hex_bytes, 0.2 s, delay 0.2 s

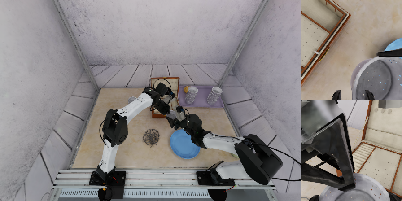R 132 684 455, -56 27 78, 81 0 58, 75. L 101 683 483, 50 86 12, 57 -22 -79, 27. Camera 851, -1 76 65, 100 1 0

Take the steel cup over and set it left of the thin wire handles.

8008008008008008004E67FE7FC7F8800800800B81
